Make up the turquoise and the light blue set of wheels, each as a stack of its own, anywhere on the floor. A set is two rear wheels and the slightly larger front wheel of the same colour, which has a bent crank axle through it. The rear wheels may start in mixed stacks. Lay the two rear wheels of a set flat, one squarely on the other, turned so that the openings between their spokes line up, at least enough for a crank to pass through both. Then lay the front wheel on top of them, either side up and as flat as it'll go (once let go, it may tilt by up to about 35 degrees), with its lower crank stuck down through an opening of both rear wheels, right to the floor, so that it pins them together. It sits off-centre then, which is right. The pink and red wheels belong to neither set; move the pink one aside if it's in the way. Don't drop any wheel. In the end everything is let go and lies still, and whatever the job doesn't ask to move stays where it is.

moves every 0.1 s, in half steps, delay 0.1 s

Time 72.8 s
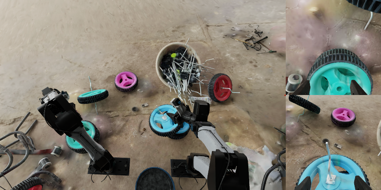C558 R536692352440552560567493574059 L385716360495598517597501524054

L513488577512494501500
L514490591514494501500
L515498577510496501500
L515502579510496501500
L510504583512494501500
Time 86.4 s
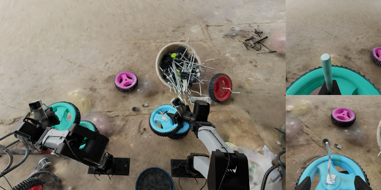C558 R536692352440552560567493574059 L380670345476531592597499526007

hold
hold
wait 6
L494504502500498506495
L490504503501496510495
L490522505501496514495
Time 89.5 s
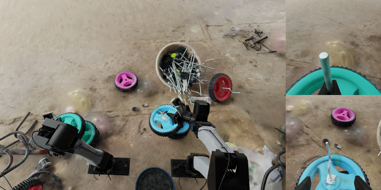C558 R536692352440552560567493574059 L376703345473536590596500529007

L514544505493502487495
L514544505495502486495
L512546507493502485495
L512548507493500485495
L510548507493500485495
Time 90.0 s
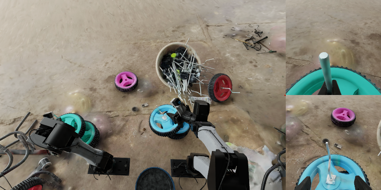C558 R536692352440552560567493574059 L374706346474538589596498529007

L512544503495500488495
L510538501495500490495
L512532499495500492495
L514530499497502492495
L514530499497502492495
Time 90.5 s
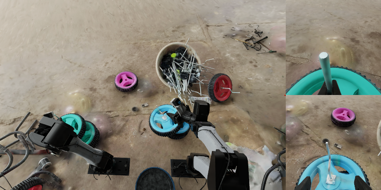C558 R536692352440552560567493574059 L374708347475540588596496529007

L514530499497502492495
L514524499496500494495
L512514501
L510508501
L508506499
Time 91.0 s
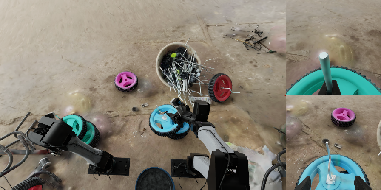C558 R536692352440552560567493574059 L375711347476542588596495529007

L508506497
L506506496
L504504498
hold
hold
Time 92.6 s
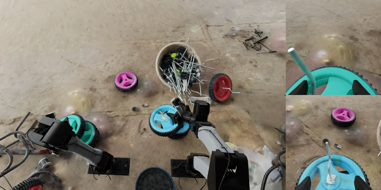C558 R536692352440552560567493574059 L376711347477542588596494528060

L510478469
L511462451
L518446437
L525444434
L532446436498506502500
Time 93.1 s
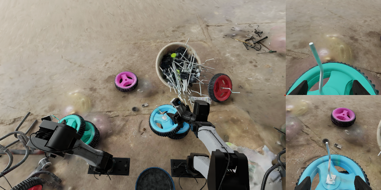C558 R536692352440552560567493573059 L375705340475541588595493530060

L538446440498506498500
L540442447498508498500
L535436454498508498500
L526444468498508498500
L524458478498506498500
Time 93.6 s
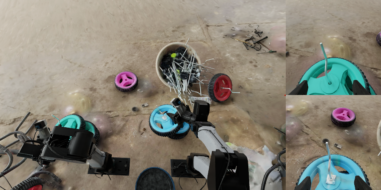C558 R536692352440552560567493573059 L378692328474541587595495531060

L523482490500506496500
L519492493
L510492497
L504490498
L500488498
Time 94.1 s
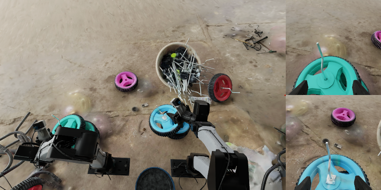C558 R536692352440552560567493573059 L381690326477543588595491529060

L498488498
L498488498
L498490500
L500494500
hold
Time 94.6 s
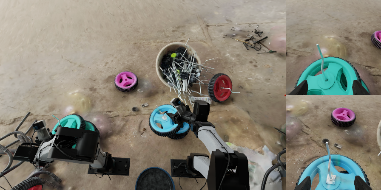C558 R536692352440552560567493574059 L381688326477542588596493528060

hold
hold
hold
hold
hold
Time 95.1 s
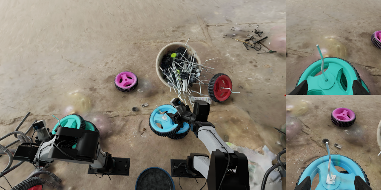C558 R536692352440552560567493573059 L382688326477541588596494528060

hold
hold
hold
hold
hold
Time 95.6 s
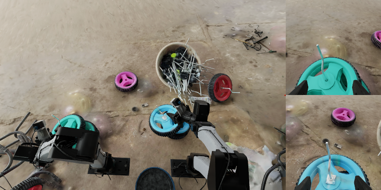C558 R536692352440552560567493573059 L382688326477541588596494528060

hold
hold
hold
hold
hold
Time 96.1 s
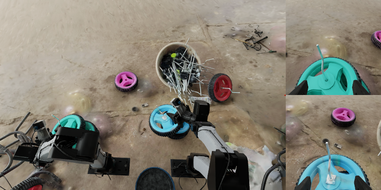C558 R536692352440552560567493573059 L382688326477541588596494528060

done
